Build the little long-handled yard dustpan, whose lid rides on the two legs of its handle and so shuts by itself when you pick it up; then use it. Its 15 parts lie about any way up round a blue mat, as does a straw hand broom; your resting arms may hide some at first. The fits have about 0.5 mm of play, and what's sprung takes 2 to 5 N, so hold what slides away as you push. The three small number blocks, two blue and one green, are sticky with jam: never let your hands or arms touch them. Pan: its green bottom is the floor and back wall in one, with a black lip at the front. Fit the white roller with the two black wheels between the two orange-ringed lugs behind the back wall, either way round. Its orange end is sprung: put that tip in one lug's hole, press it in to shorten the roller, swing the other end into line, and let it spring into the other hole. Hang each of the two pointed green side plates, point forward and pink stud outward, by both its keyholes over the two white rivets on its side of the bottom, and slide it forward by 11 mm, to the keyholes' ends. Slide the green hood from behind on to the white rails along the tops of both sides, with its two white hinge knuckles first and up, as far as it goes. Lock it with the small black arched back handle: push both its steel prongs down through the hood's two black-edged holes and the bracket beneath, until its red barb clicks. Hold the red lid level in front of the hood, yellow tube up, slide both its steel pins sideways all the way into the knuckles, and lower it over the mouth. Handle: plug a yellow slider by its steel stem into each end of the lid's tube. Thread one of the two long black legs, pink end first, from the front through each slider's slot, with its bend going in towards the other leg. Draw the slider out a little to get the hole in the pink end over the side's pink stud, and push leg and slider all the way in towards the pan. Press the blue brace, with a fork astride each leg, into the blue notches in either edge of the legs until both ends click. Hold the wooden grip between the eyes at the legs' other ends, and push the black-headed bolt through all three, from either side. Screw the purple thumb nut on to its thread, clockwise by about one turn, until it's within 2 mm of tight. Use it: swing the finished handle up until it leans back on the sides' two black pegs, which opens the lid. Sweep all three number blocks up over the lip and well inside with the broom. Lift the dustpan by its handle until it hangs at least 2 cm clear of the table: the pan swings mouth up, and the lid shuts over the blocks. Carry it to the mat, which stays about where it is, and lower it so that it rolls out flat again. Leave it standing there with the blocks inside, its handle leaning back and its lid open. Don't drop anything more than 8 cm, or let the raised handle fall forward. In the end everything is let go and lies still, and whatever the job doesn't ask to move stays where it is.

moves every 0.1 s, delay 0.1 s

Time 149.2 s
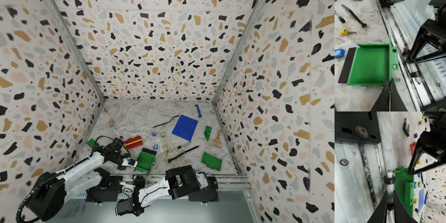C550 R459716285474566571517431570012 L459711305572566481473501404004

R499504504
R499504504
R499504504
R499504504
R499504504
R499504503
R499503501
hold
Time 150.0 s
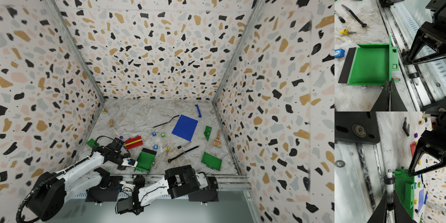C550 R459716286474566571516431570012 L459711305572566481473501404004

hold
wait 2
R501502504
R502503508501501499490
R503504509
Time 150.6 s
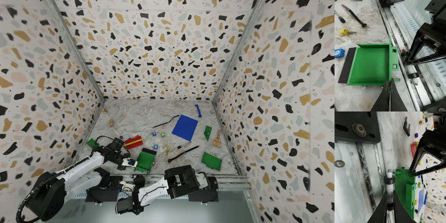C550 R459717287475566571516430570012 L459711305572566481473501404004

R502502509
R502503508502500499490
R502502509
R502501508
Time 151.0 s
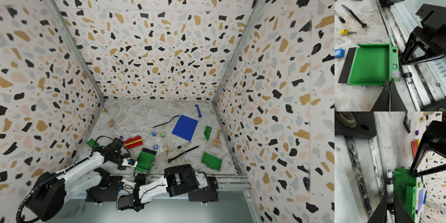C550 R460718289476565572516430569012 L459711305572566481473501404004

R502500506
R502498503
R502497501
R503497501
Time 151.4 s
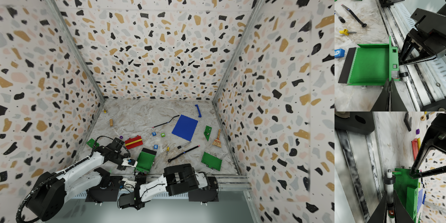C550 R460719291477565572514429569012 L459711305572566481473501404004

R503497501
R503498501
R503498501
R503497501
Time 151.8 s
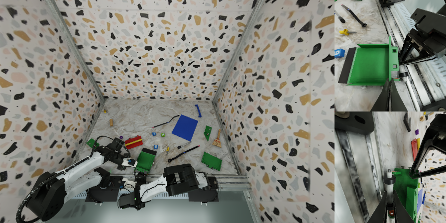C550 R460719291476564573515428568012 L459711305572566481473501404004

R503498501
R503498501
R503498501
R503498501
R503498501
R503498501
R503498501
R503498501
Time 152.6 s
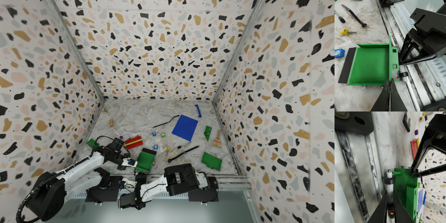C550 R460719291475564573515429568012 L459711305572566481473501404004

R502498501
R502498501
R502498501
R502498501
R502498501
R502498501
R502498501
R501498500
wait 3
R502497501500502500490
R504496502
R504495502
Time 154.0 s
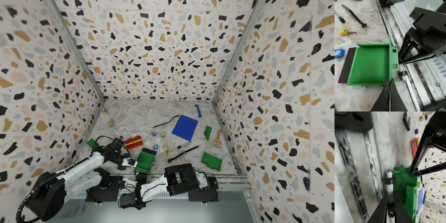C550 R461719291476564573516429568012 L459711305572566481473501404004

R504495502
R503495501
R503496501
R502497499
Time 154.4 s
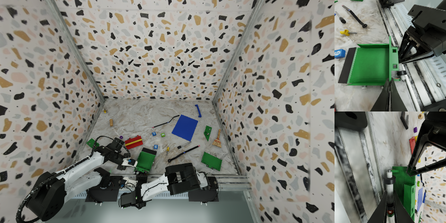C550 R462718292477564573517429568012 L459711305573566481473502404004

R502498498
R502498499
R502499501
R502499500
R502499500
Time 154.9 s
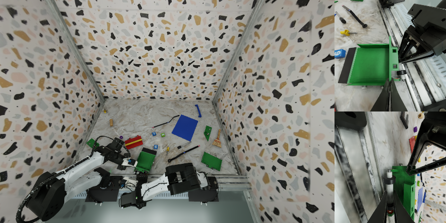C550 R462718292477564573517429568012 L459711306573566481473502404004

R502499499
R502499499
R502499499
R502498499
R502498499
R502498499
R501498499
R501498499
R501498499
R501498499
R501498499
R501498499
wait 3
R503499500
R505500499
R506500500
R506500500502499499490
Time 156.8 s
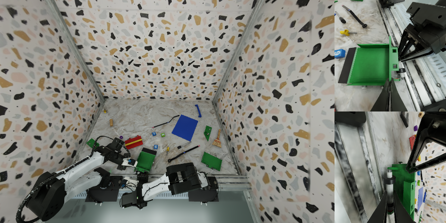C550 R463718292477565573517429569012 L459711305573566481473502404004

R506501500
R507501499
R506501500
R505501502
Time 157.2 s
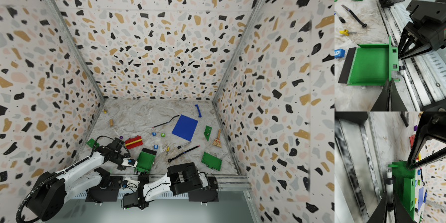C550 R464718291476565572517430569012 L459711305573566480473501404004

R505501502502500497490
R505501502502500497490
R505501502502500497490
R505501502502500497490
R505501502502500497490
R505501502502500497490
R505501502502500497490
R505501502502500497490
R505501502502500497490
R505501502502500497490
R504501501
R504502501
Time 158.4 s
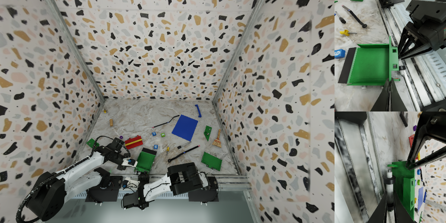C550 R465718291476564573517429568012 L459711305573566481473501404004

R503502501
R503503501
R503503501
R503503501
R503502501
R503502501
R503502501
R503503501
R502503501500502497490
R502503501500504496490
R501503501500506495490
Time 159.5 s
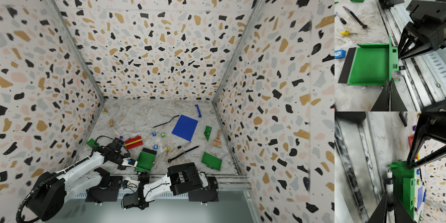C550 R465718292477564573518429568012 L460710305573565480473502404004

R500505500499507495490 L498502501
R499505500498508496490 L498502501
R499505499498508496490 L498502501
R499506499497508497490 L499502501
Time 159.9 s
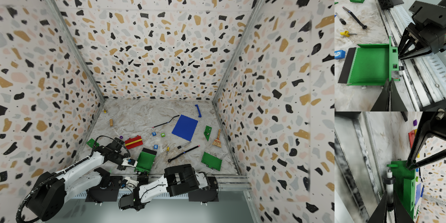C550 R465718292484564575518427566012 L460710305573565480473501404004

R500506499497508497490 L499502502
R500506499497507498490 L499501503
R499506500497507498490 L500501503
R499506500497506498490 L500501504
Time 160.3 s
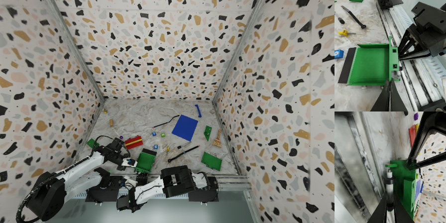C550 R465718291491565576521427565012 L459710304573565479473499404004

R499506500497504498490 L500501504503500500497
R499506499497503499490 L500501504503500500497
R499505499497502499490 L500501504503500500497
R499506499497502499490 L500502504
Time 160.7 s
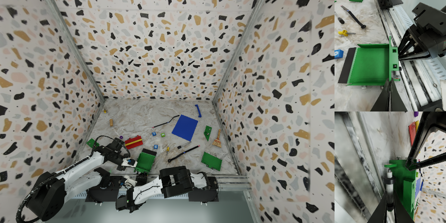C550 R465718292493565576522427564012 L459710304573565479473499404004

R499506499497501499490 L500502504
R499506499497501499490 L500502504503500501497
R499506499497501499490 L500502504503500501497
R499506499497501499490 L500502504503500501497
R499506499497501499490 L499502505503499501497
R499506499497501499490 L499502505503499501497
R499506499497501499490 L499502505
R499506499497501499490 L500502504
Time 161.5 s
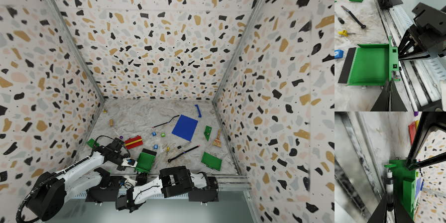C550 R465718292494565575523427565012 L459710304573565479473499404004

R499505499 L500502504
R499504498 L500501504
R500503498 L500501504
R500503498 L500501504
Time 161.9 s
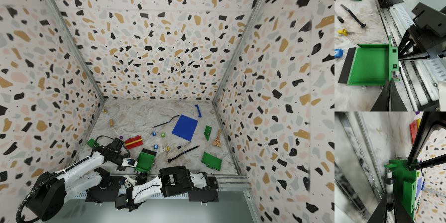C550 R464719292495566575523428566012 L459711304572566479473499404004

R500503498 L501501504
R500503498 L501501504
R500503498 L501501504
R500503498 L500501504
R500503498 L500501504
R500503498 L501501504
R500502499 L501500504
R501502499 L501500504
R501502499 L501500504
R501502499 L501500504
R501502499 L501500504
R501502499 L501500504
R501502499 L501500504
R501502499 L501500504
L501500504
L501500504
R498501499 L502500504
R496501499 L502500504
R494501499 L501500504
R492500499 L502500505503500498497
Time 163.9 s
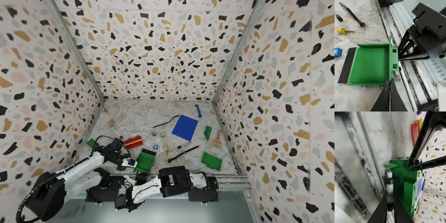C550 R464719292495567574523428566012 L459711304572566479473499404004

R490499499 L502499505503500498497
R488499498 L503499504503500498497
R488499498 L502499504503500498497
R488500498499500504490 L502500505503500499497
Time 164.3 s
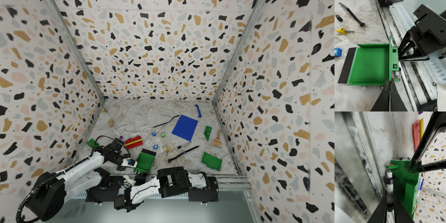C550 R464719292497566575520427565012 L459711304572566479473499404004

R489500499499500505490 L502500505
R489500499499500505490 L502500505503500499497
R489500499499500505490 L502500505503500499497
R489500498498500505490 L502500505503500499497
R489500498499500505490 L502500505503500499497
R488500499499500505490 L502500505503500499497
R489500499499500505490 L502500505503500499497
R489500498499500505490 L502500505503500499497
R488500498499500505490 L502500505503500499497
R489500498499500505490 L502500505503500499497
R489500499499500505490 L502500505503500499497
R490500498498499506490 L502500505503500499497
R492500497498497507490 L501500505503499499497
R494500496498496508490 L501500504
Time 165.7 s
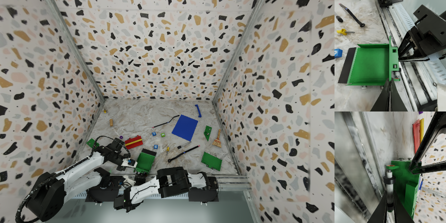C550 R464719292498566575520427565012 L459711304572566479473499404004

R495499494497495509490 L501500502
R495498493496495509490
R495497492496495509490
R495498493496499506490
